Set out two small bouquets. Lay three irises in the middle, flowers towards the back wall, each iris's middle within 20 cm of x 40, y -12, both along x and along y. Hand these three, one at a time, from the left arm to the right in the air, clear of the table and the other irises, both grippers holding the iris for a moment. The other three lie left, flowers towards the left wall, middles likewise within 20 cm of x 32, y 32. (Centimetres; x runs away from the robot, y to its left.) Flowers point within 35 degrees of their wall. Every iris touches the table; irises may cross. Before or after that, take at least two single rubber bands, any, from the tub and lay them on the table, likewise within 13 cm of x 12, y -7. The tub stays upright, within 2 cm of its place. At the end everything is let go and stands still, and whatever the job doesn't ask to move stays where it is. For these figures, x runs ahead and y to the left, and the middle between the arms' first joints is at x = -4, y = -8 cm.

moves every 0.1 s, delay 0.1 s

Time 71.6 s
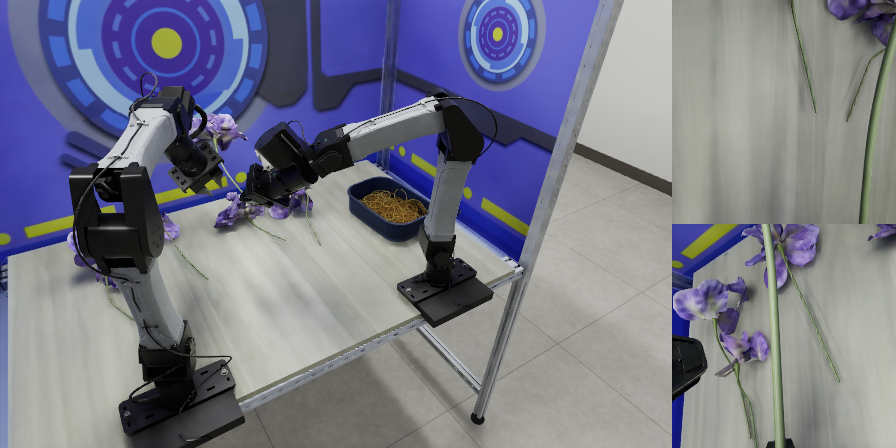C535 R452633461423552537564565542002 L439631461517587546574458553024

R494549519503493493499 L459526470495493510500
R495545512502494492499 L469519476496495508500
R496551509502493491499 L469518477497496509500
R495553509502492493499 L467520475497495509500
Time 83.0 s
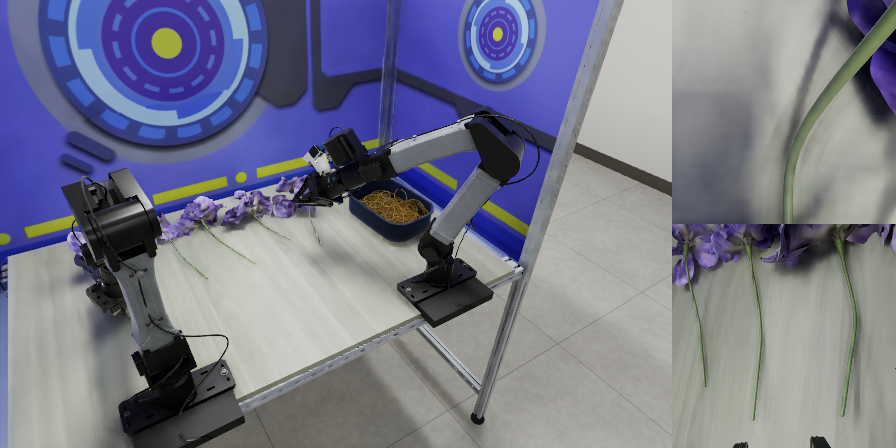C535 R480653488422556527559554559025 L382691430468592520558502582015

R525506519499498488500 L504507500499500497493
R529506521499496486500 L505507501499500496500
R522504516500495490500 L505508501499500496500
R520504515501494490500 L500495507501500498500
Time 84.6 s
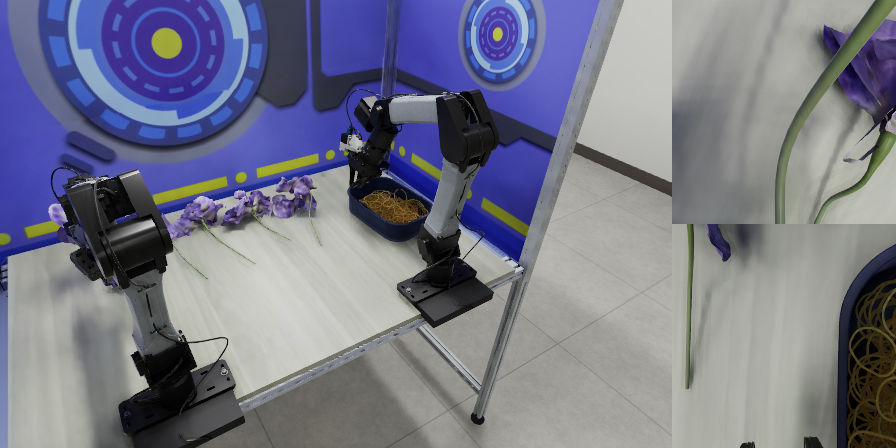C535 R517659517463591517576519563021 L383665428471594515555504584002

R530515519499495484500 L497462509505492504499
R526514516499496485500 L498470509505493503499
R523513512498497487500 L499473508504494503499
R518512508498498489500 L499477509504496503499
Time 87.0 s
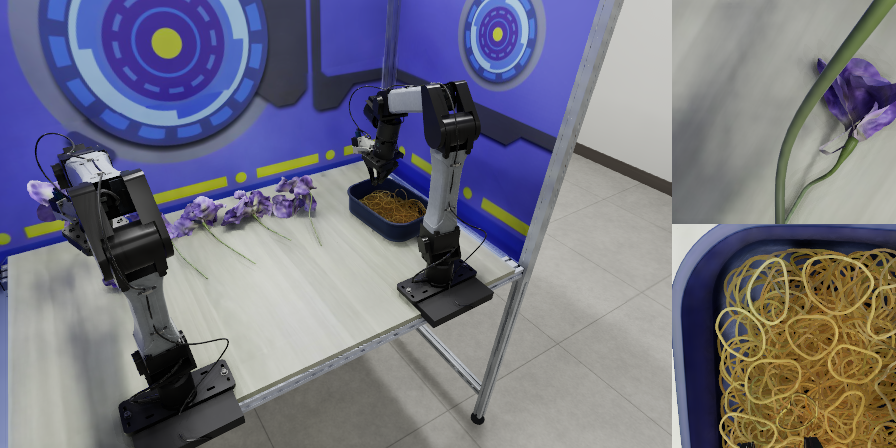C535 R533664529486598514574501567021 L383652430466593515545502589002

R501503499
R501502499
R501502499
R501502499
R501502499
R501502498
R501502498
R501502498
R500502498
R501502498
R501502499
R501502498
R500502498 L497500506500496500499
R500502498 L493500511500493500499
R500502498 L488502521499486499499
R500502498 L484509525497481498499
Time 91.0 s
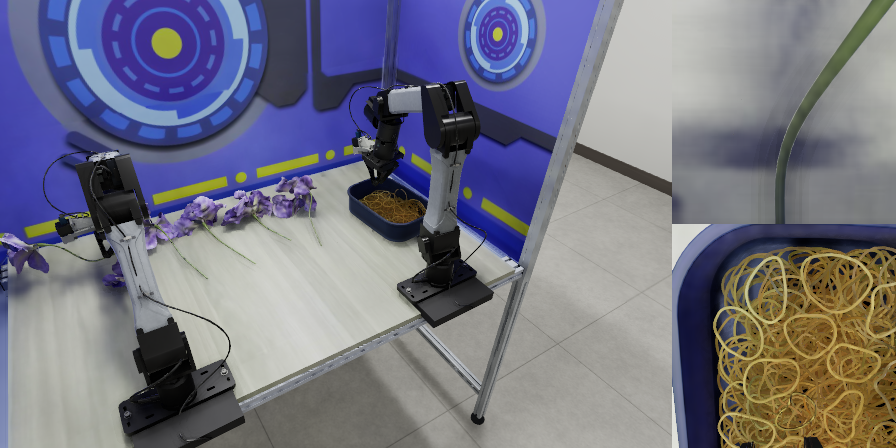C535 R533664529487598514574501567021 L363683468469593481444499583002

L505535487492500497499
L505535486492500497499
L505535486492500497499
L506533486492500497499
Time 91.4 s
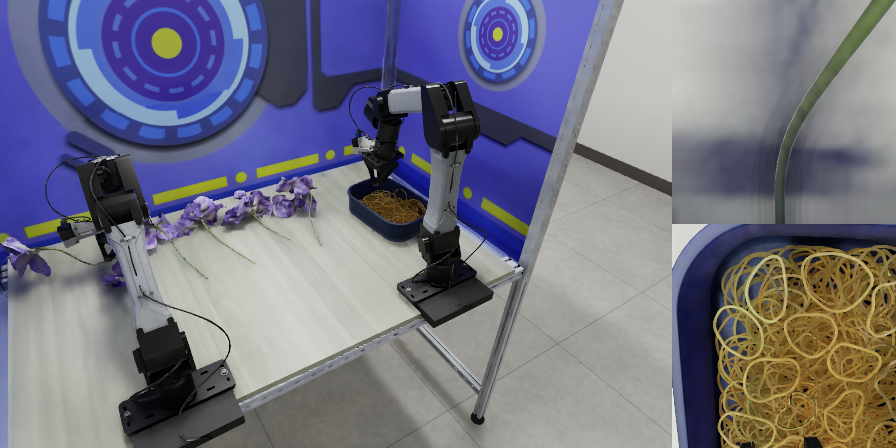C535 R533664528487598513574501567021 L363685468468593481444498583002

L506530486492500496499
L505528486492500497499
L505527487492500497499
L505526487492500497499
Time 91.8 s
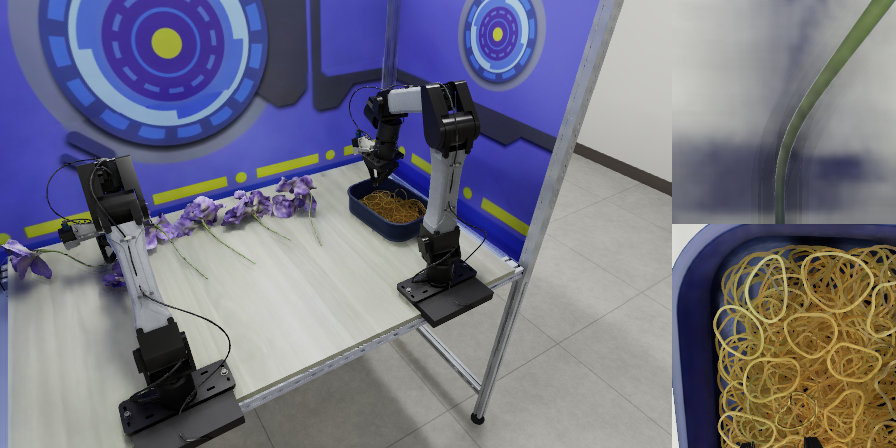C535 R533664528487598513574501567021 L363687468469593480444499583002

L505526487493500497499
L505525487493500497499
L505525487493500497499
L505525487493500497499
L505524487493500497499
L505524487493500497499
L505524487493500497499
L505525487493500497499
L505525487493500497499
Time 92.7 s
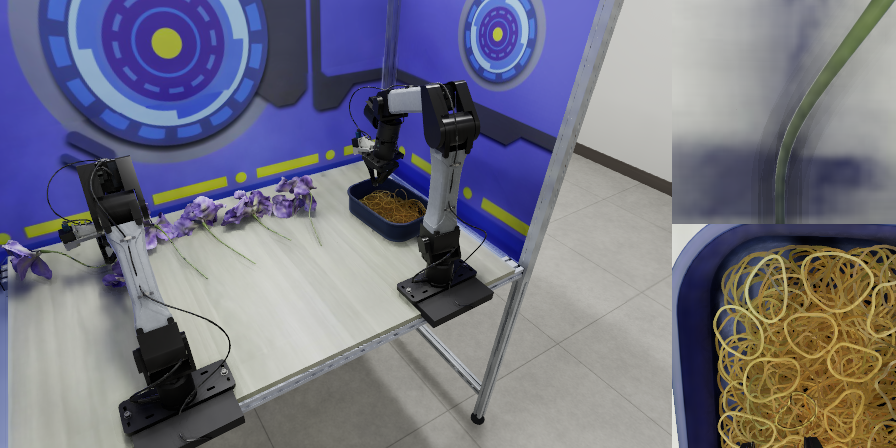C535 R533664528487598513574501567021 L363688467469593480444499583001

L504521489494500497499
L503517491495500498499
L503516491495500498499
L503516491495500498499
L503516491495500498499
L503516491495500498499
L503516491495500498499
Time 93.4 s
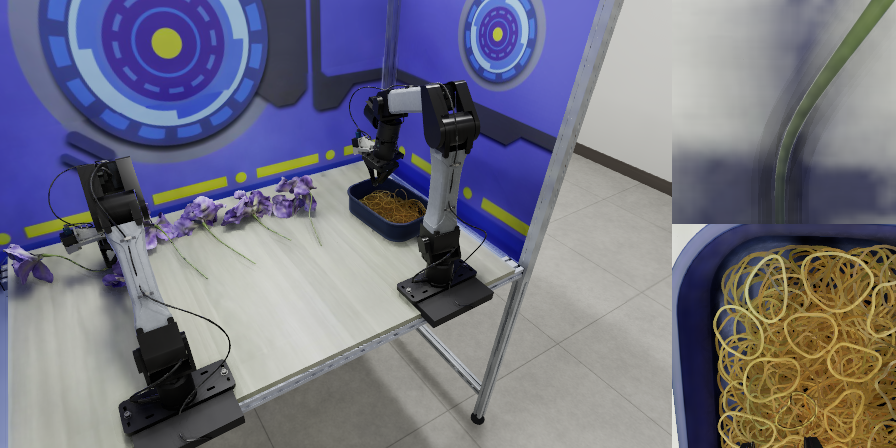C535 R533664528487598513574501567021 L363690466470593478444501583001

L503514492496500498499
L502510495497500498499
L502510495497500498499
L502509496
R500506500500496499500 L502509496498500498526
R501511501499493499500 L502510496498500498526
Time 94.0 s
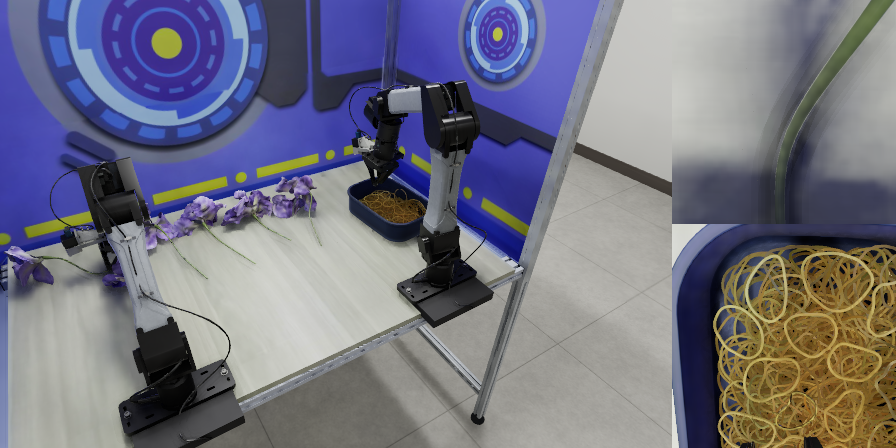C535 R533665528487598513574501567021 L364691465470592476444503583006

R501519503498487497500 L502510496498500498517
R500524506498482497500 L502510498
R501527507498479497500 L504499499
R502527506498478497500 L505487500
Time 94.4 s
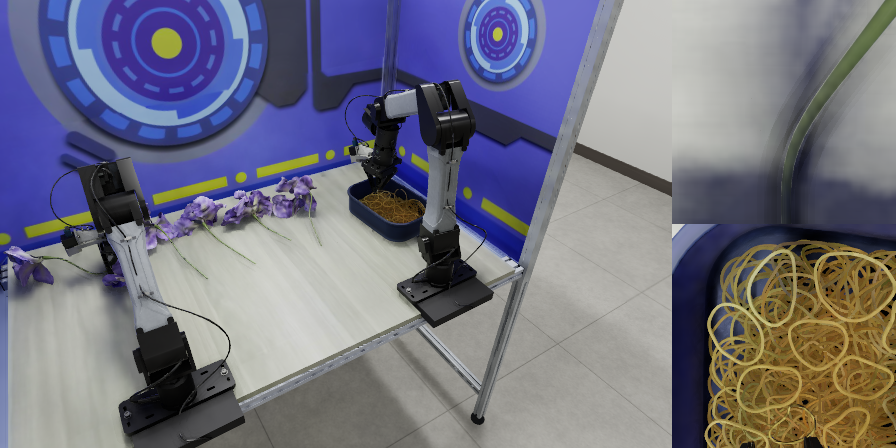C535 R533671529489599508566501575021 L364691465469592475444504583026

R503521506499481497500 L506473502500502498500
R503516506500484498500 L505460509503504500500
R502510505501488499500 L503459512505505501500
R503505504501492499500 L503450512507510501500
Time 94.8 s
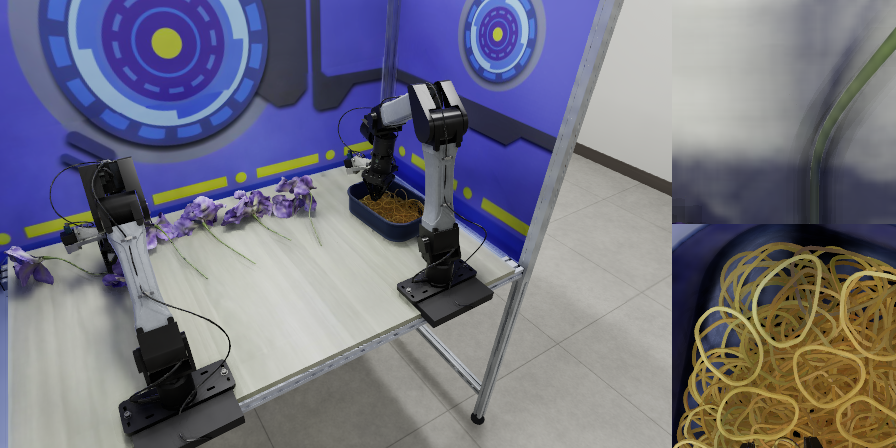C535 R533678529490599503552502585021 L366687462472591470446511583027

R503502503501495500500 L503441510508514501500
R502501504501497500500 L501442509508513502500
R502501504 L504441506508517502500
R502501504 L506444502507522501500
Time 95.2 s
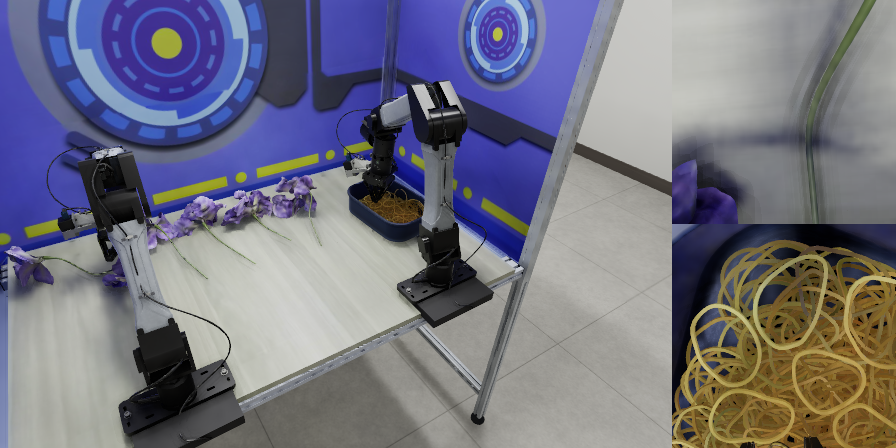C535 R533679529491600503548502587021 L367677463469592474454510588027

R502500504 L512449492506526500500
R502499504 L516455485505528500500
R501499504 L522467477503529499500
R500499503 L525476473502530499500
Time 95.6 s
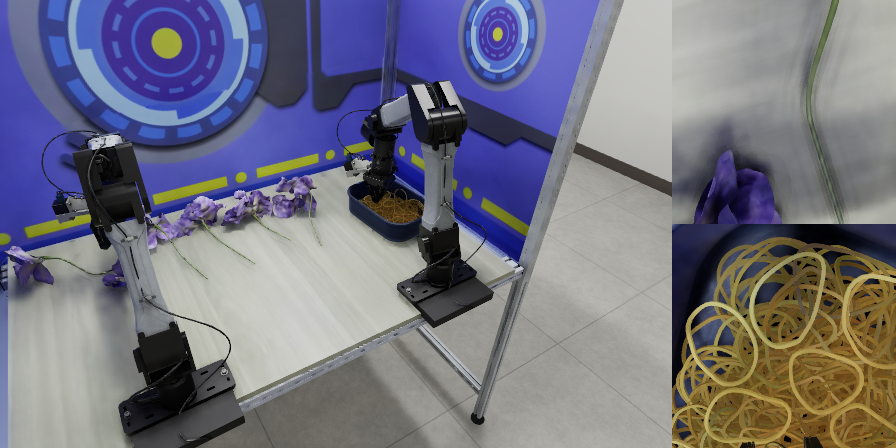C535 R534679530491600503548502588021 L370666459464592484475507597027

R500499503 L528481470502530498500
R500499503 L528482469502530498500
R500499503 L528482470503531498500
R500499503 L528484470503531499500
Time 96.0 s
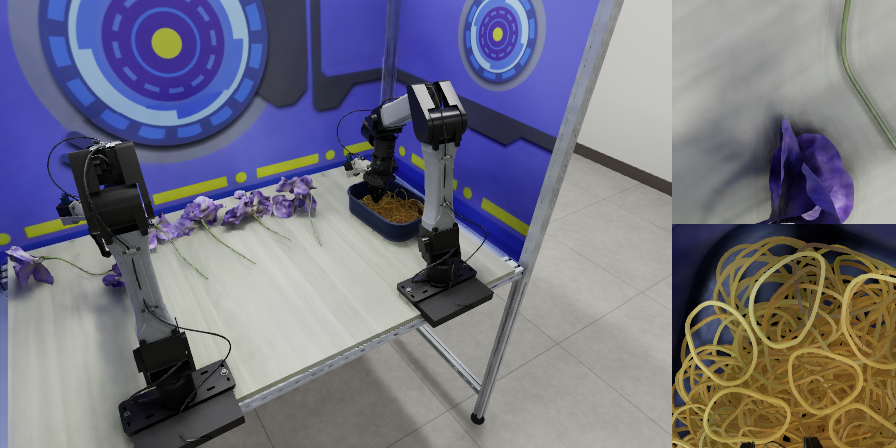C535 R534679530491600503548502588021 L378663447462592494502507600027

R500499503 L528486470503531499500
R499499502 L528487469503530499500
R499500502 L527487470503530499500
L527488470503530499500
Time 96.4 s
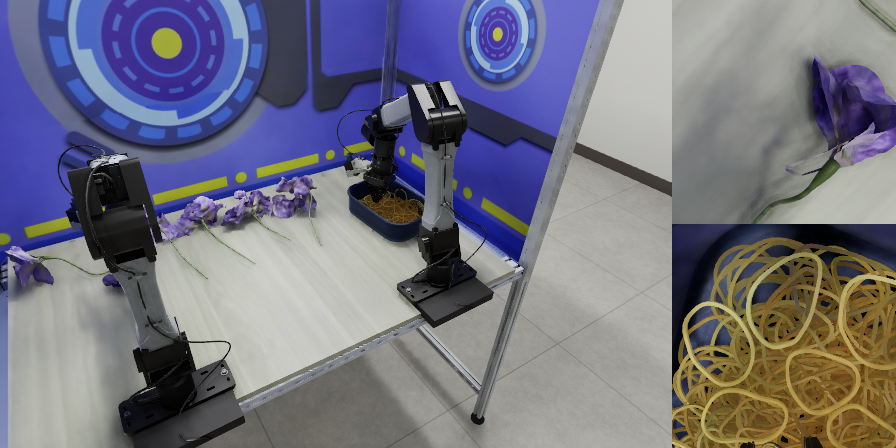C535 R534679530491600503547501588021 L387661435463593505530506595027

L527489471504531499500
L526490470504530499500
L525493472503530499500
L524496473503530498500
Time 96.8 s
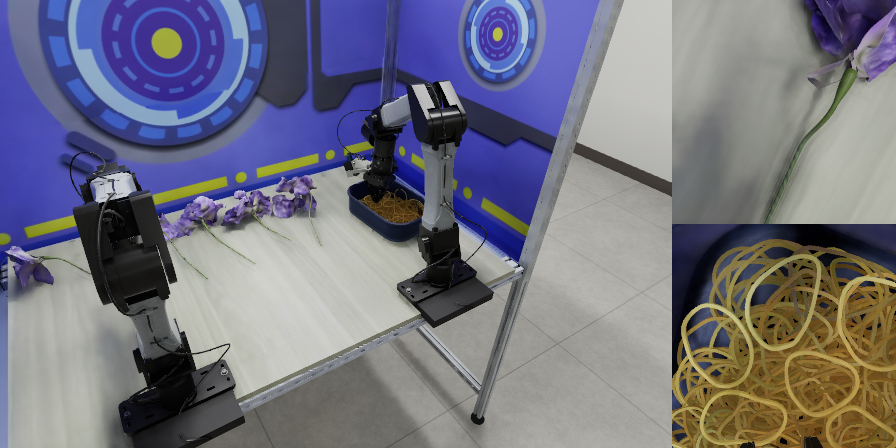C535 R534679530491600503547501588021 L396659424467593516555505583027

L519507481503529498500
L515515489503529498500
L511522498503524499500
L507522503503519499500
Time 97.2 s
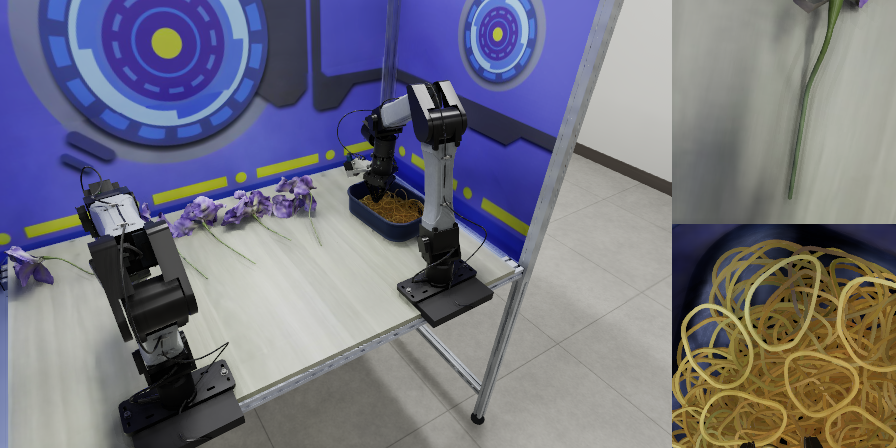C535 R534679530491600503547501588021 L400663417473593523574505567027

L505519504504514499500
L503515504504510499500
L503512504504507499500
L503509503503505498500
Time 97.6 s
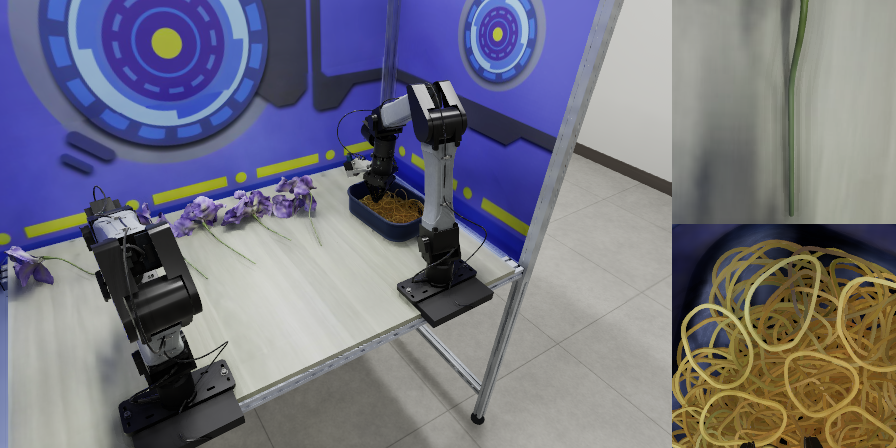C535 R534679530491600503547501588021 L401671417476593527582504557027

L503508503503504498500
L502507503503503498500
L502506503503502499500
L501506503503502499500
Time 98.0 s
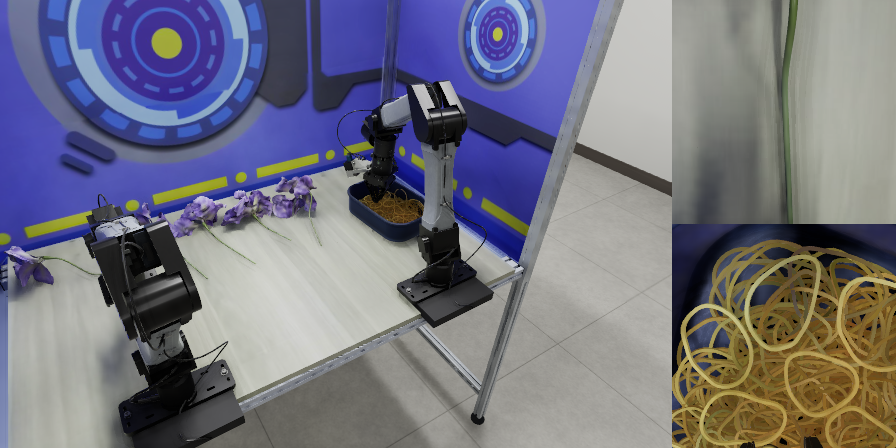C535 R534679530491600503547501588021 L401675418477593527583504555027

L501505502503501499500
L502502502503501498500
L501499502503501499500
L501498503504501499500
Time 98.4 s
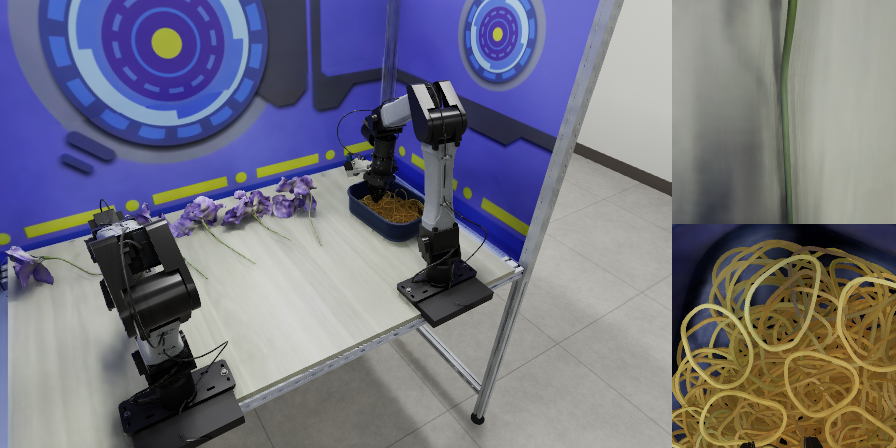C535 R534679530491600503547501588021 L401677417477594527584504555027

L501498503504501499500
L501498503504501499500
L501497503504501499500
L501496503504501499500
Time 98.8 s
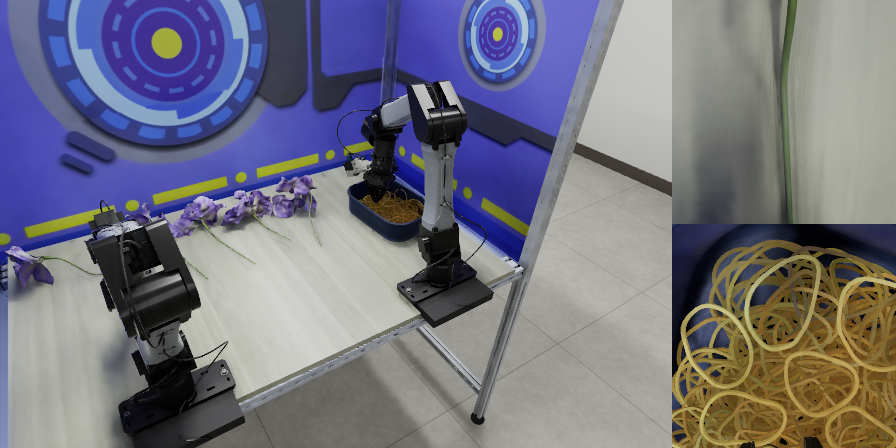C535 R534679530491600503547501588021 L401677417477594527584504555027

L501496503504501499500
L501496503504501499500
L501496503504501499500
L501496503504501499500
L501496503503501499500
L500497503
L500498502
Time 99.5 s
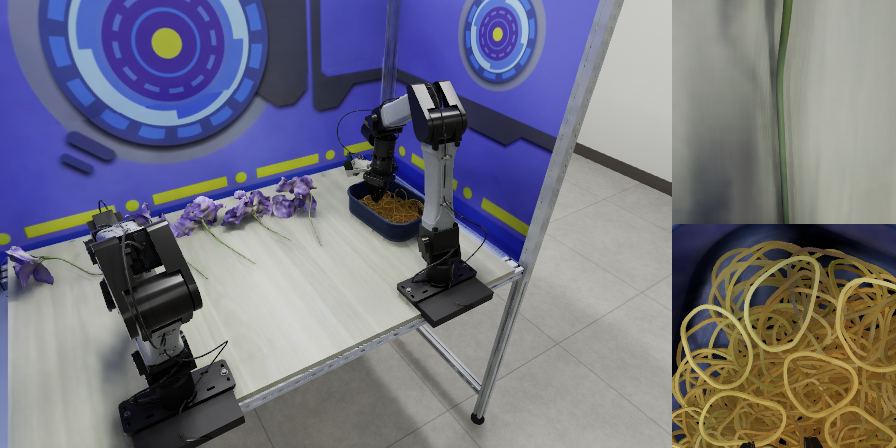C535 R534679530491600503547501588021 L401677418479593529584502555027

L499498502
L499498502
L499498501
L499498501
L499498501
L499498501
L499498501
L499498501
L499498501
L499498501
L499498501
R497504501500498500500 L496506505501499501500
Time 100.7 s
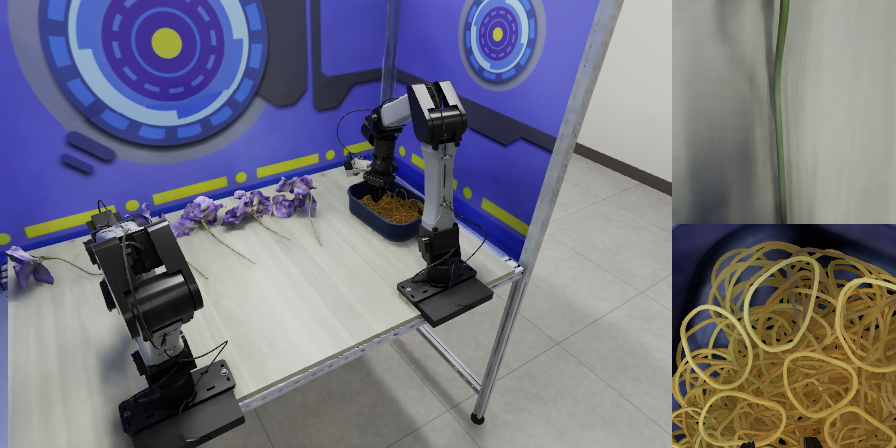C535 R534679530491600504547501588021 L401677418479593530584502554027

R495509502501496500500 L493513509501497501500
R494513502500495500500 L495524507498496500500
R495515499499495500500 L499530501496496498500
R496515496498496499500 L500527499496496498500
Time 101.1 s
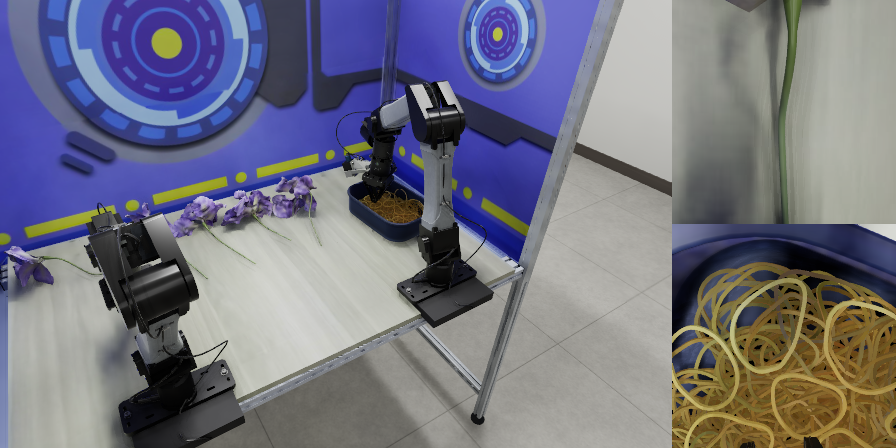C535 R533681533490599506546500589021 L398680422476591534583501556027

R496513494498496499500 L500523498496497499500
R498511492498497499500 L501517497496497499500
R499511492498497499500 L502515496496498499500
R501513490497498499500 L502514497496498500500
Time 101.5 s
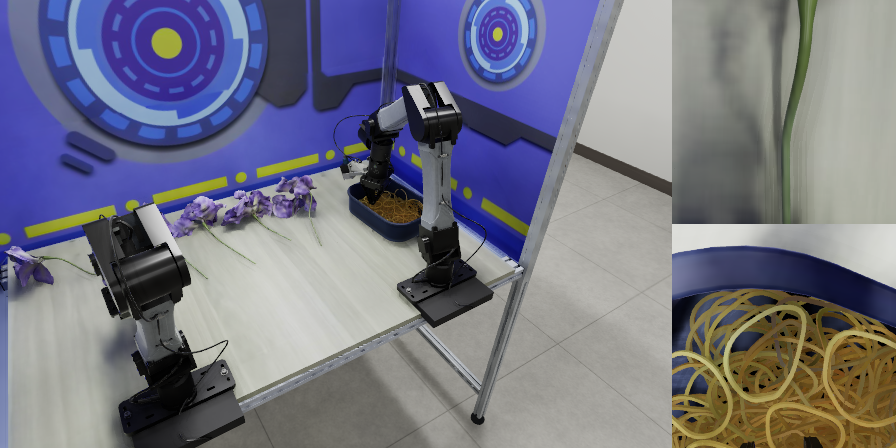C535 R531683535489599507544499590021 L398685423476591533582501557027

R501515488496498499500 L502515497496499500500
R501516487496498498500 L503516496496499499500
R501516488496498499500 L503516496496499499500
R501515488496498499500 L503515496496499499500
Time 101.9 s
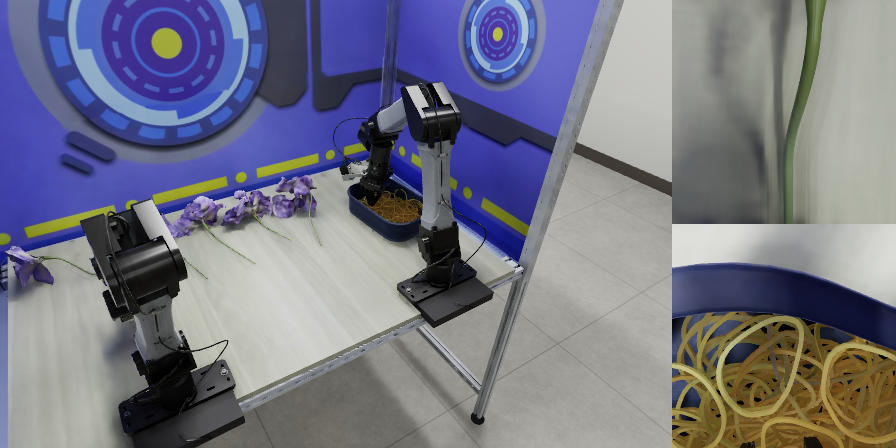C535 R531685535489599507543498590021 L397688423476591532582501558027

R502513487496498499500 L503512496496499499500
R502510487496498499500 L504509495497499499500
R502508487496499499500 L503507496
R502508487496499499500 L503507496497499500500
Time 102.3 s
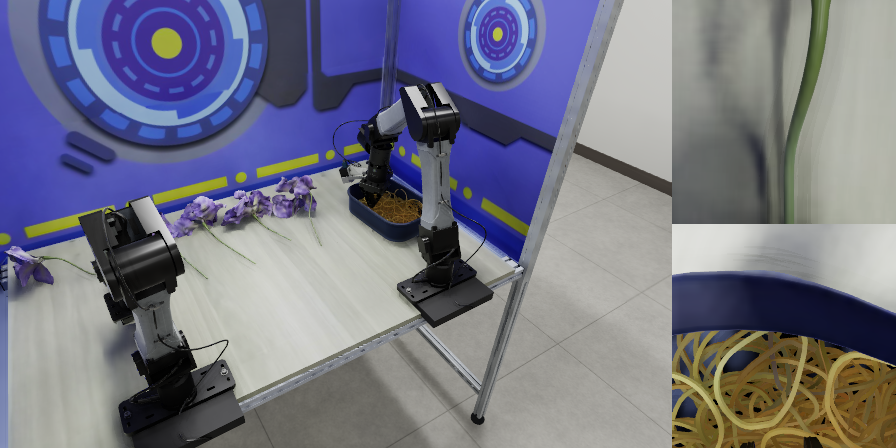C535 R531687535489599507543498590021 L397690423476592532582501558027

R502508488496499499500 L502505497
R502508487496499499500 L503506496497499500500
R502508487496499499500 L503506496497499500500
R502508487496499499500 L503506496497499500500
R502508488496499499500 L503505497
R502508488496499499500 L503505497
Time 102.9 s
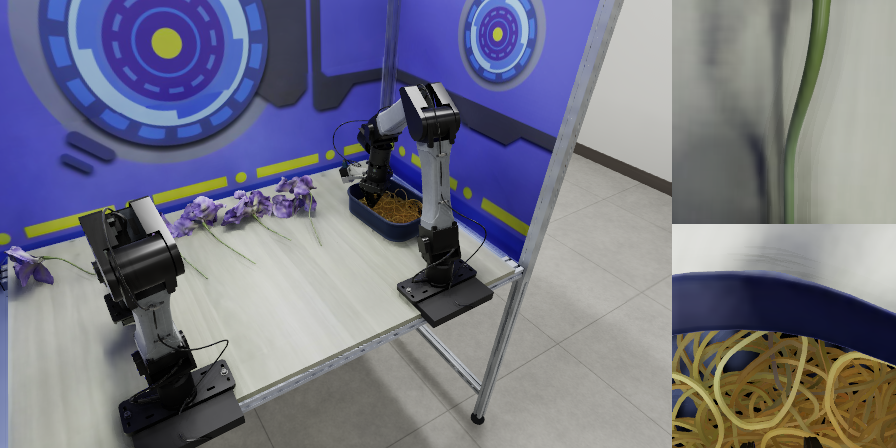C535 R531687535489599507543498590021 L397690423476592532582501558027

R501507489497499499500 L502505497
R501507489497499499500 L502505497
R501507489497499499500 L502504497
R501506489497499499500 L502504497
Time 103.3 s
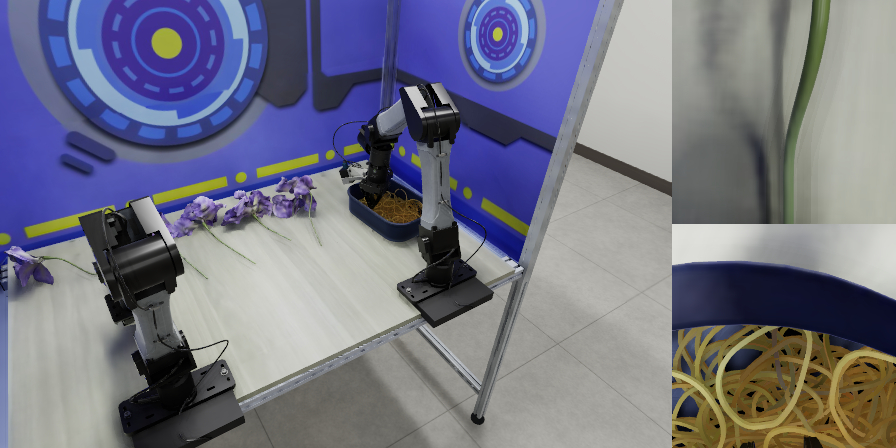C535 R531687535489599507543498590021 L397690423476592531581502558027

R501506490497499499500 L502504498
R501506490497499499500 L502504498
R501506490497499499500 L502504498
R501506490497499499500 L502504498
R501506490497499499500 L502504498
R501505490497499499500 L501503498
R501505491497499499500 L501502498
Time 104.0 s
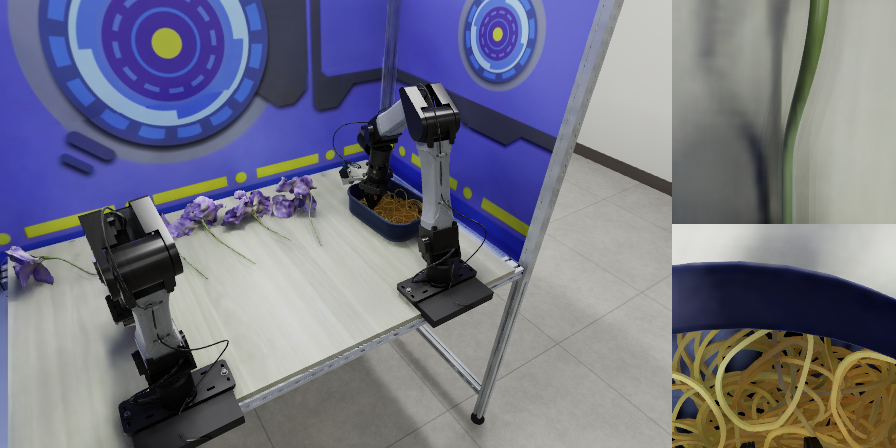C535 R531688534490599507542498591021 L398690423476592530581502558027

R501504493 L501502498
R500504493 L501501499
R500503493
R500503493
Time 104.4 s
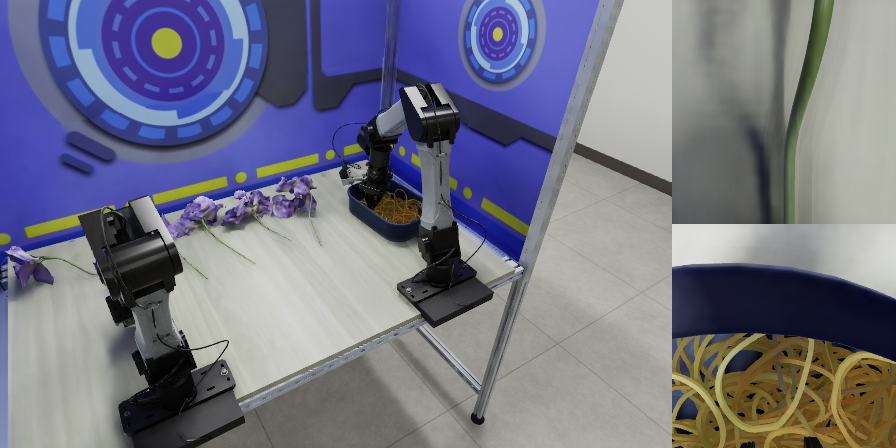C535 R531688534490599507542498591021 L398691422476592530581502559027

R500503493
R500503494498500500486 L500500500500500500473
R500503493498500500486 L500500500500500500473
R501504494497500500494 L500500500500500500492
R501504494
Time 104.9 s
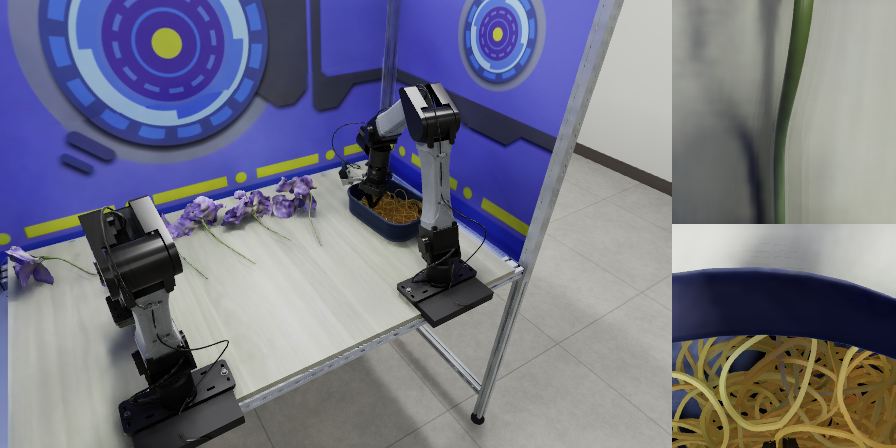C535 R531688534490599507542498591004 L398691422476592530581502559002

R501503496
R501503496
R501503496498500500496
R501503496
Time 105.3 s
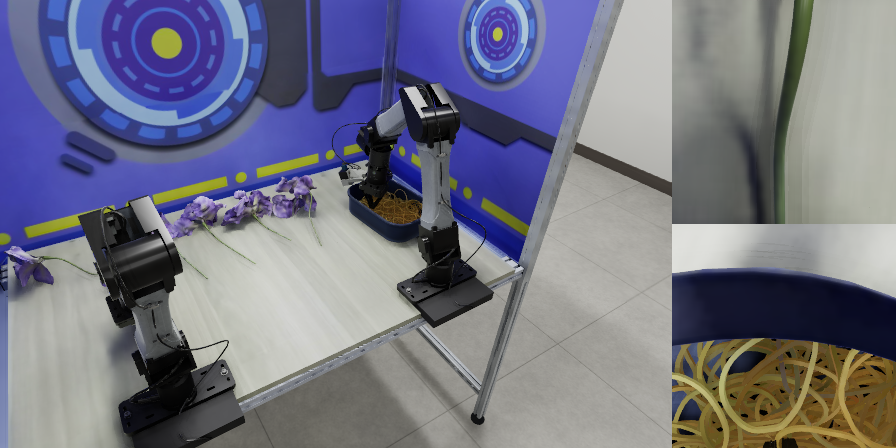C535 R531688534490599507542498591002 L398691422476592530581502559002

R501503496
R501503496
R501503496
R497486507501500502500 L494482509503500502499
R493468517505500503500 L488463518505500504499
R493459515504501503500 L488452518505501503499
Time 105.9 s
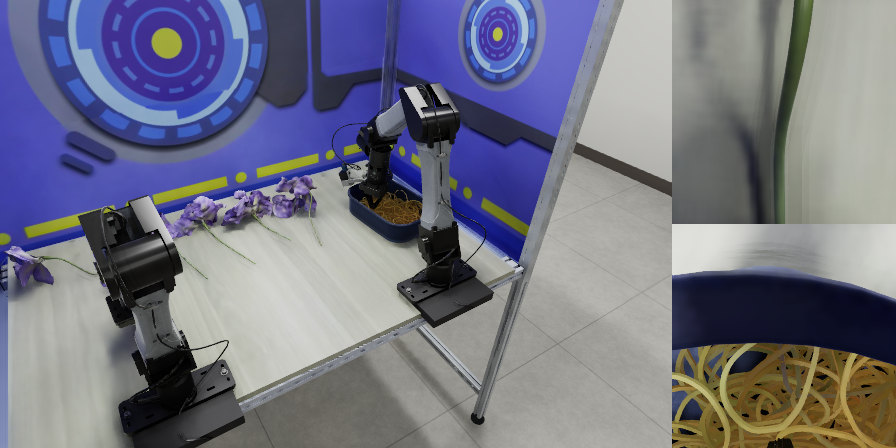C535 R532687532491600504541500591001 L398690422477593528581502559002

R493453516505501503500 L489448516506501504499
R496446510504501503500 L493441509505499502499
R496439508505501503500 L496435505503498501499
R496438510508501504500 L495427506505495502499
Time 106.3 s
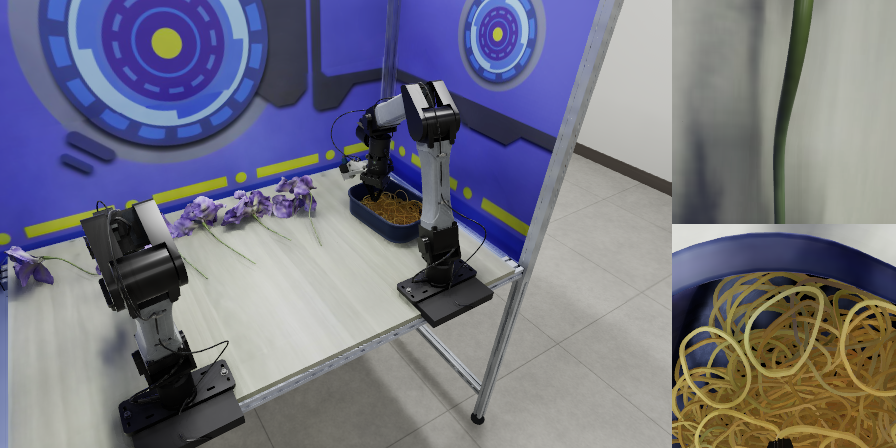C535 R532679530494600497541505591001 L398677422479594525581502558002

R495441511509501505500 L495426506506492503499
R495457511509501505500 L495442506506492504499
R495469512509501505500 L494459507506493504499
R495477511508501504500 L495473504505494504499
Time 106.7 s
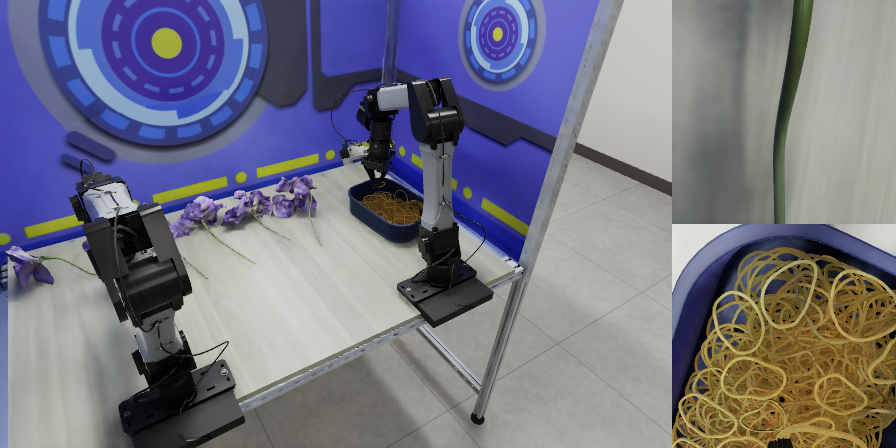C535 R533668530494600497541505591001 L399660422478595524578502563002

R495478511508501504500 L496477503504495503499
R495478511508501504500 L497476503504496503499
R495478511508501504500 L496475504505496504499
R495478511507501504500 L496476505505497504499
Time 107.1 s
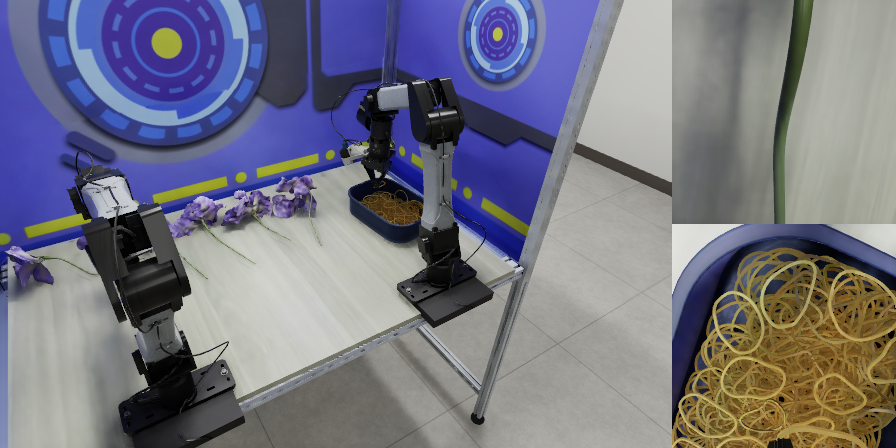C535 R533668530494600498541505591001 L399657421477595523575502567002

R495478511507501504500 L496479504505498504499
R496480509507501504500 L496481504505498504499
R497484507505501503500 L496483504504499503499
R497485506505501503500 L496483504504499503499
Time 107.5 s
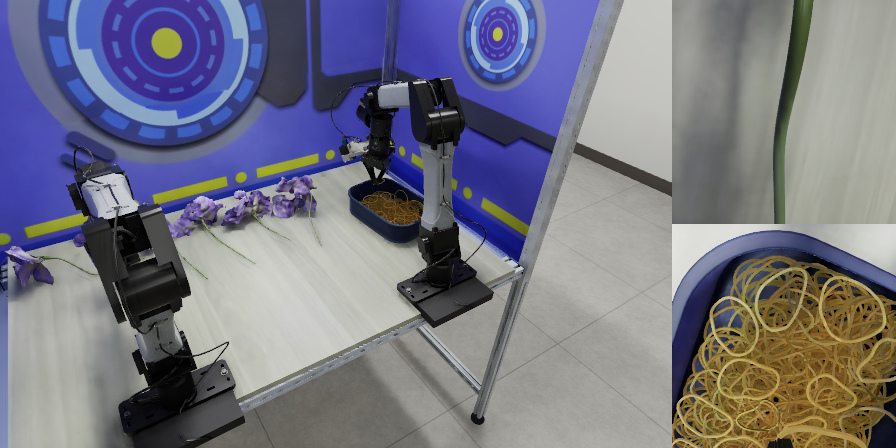C535 R532666531493600500541503591001 L399655421476594523573502568002

R497486506505501503500 L496484505504500503499
R497486506505501503500 L496485504504500503499
R497486506505501503500 L497485504504500503499
R497486506505501503500 L497485504504500503499
R497486506505501503500 L496485504504500503499
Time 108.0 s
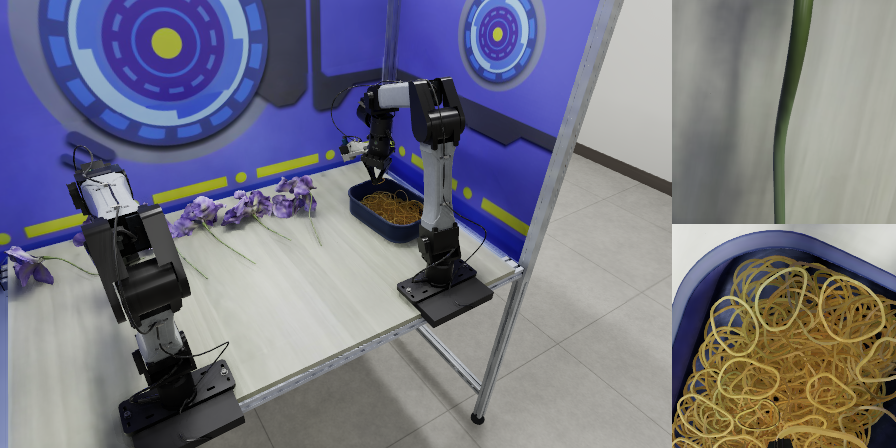C535 R532666531493600500541503591001 L399655421476594523573502568002

R497488505504501503500 L496485504504500503499
R498492504502501502500 L496485504504500503499
R499497502 L496485504504500503499
R500499502 L496485504504500503499
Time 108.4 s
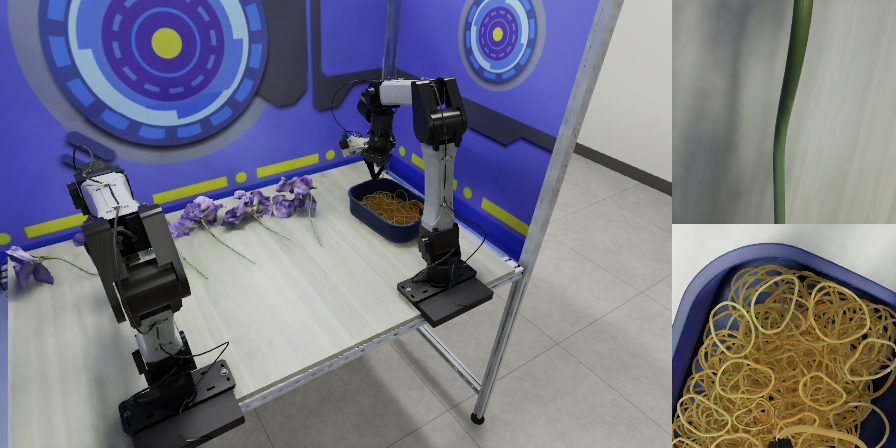C535 R531663532491600504541500591001 L399654421476594523573502568002

R500499502 L497488503503500503499
L498492501
L499497500
L500498500
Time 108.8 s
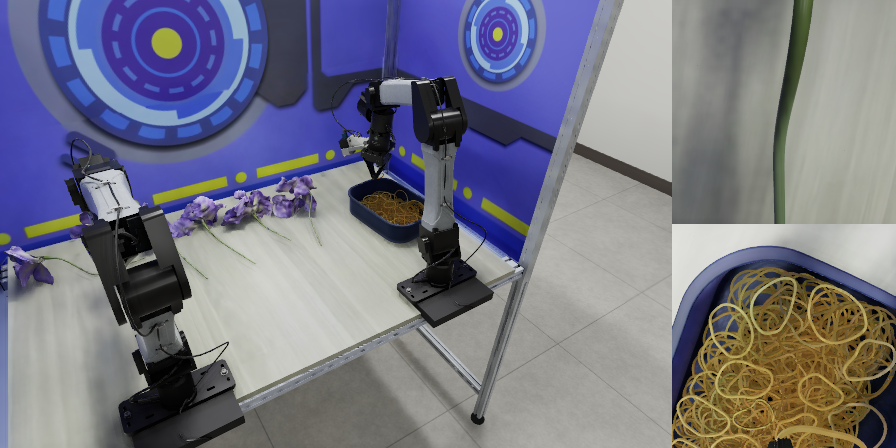C535 R531662532491599504541500591001 L398652422474593526573502568002

hold
L500498500
L500498500
L500498500
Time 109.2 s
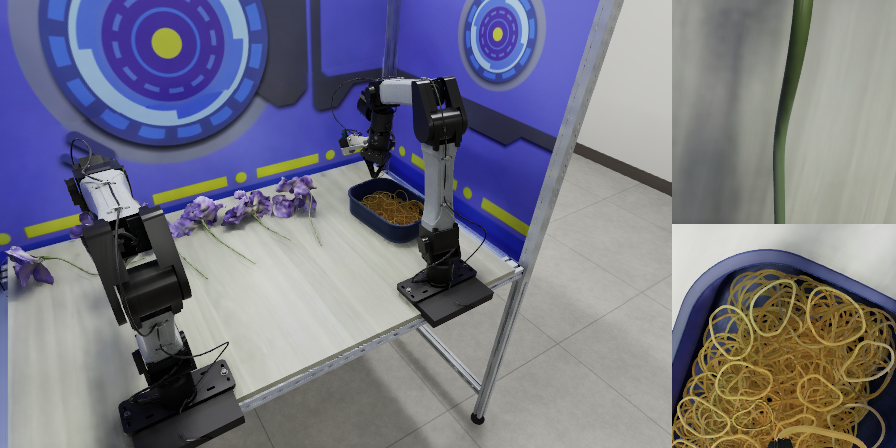C535 R531662533490599504542500591001 L398651422474593526573502569002

R500502500 L500498500
R500502500
R500502500 L500498501
hold
R500502500
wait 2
R493502491500499500500 L497500498500496500499
R487502482500497500500 L495500495500492500499
R480502470499496499500 L492500492500488500499
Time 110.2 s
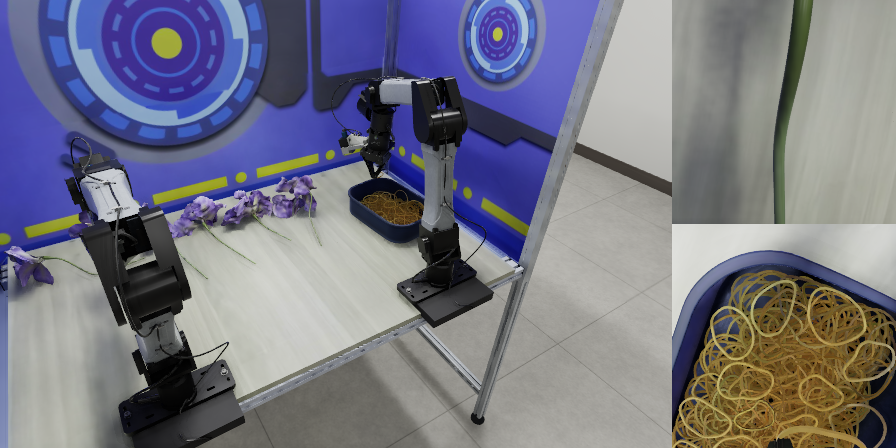C535 R530662532490599504542500591001 L398651422473593525572502569002

R476501462499495499500 L489500490501485500499
R478500465501496500500 L489500491501485500499
R480500465501496500500 L488500489500483500499
R480501465501497500500 L487501488500482500499
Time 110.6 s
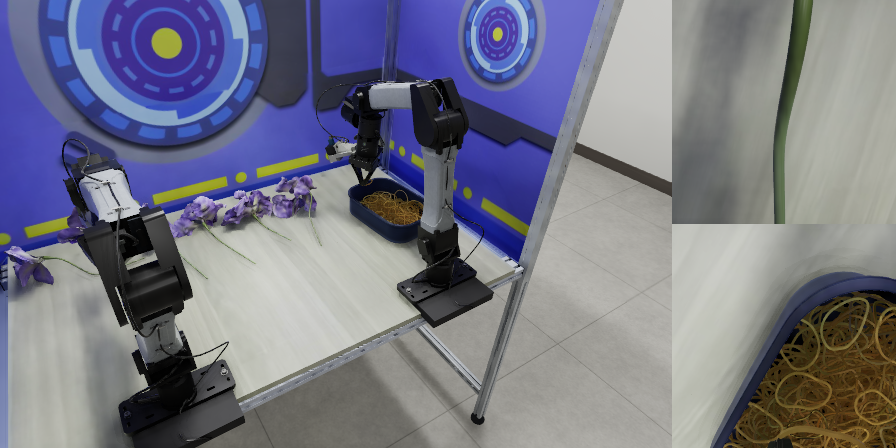C535 R522662521490599502535501594001 L396651420470593523564502577002

R478502463501496499500 L486501487500481500499
R486502473 L488501490500485500499
R487502474501499499500 L489502490500485500499
R485502472501498499500 L488503490500484499499
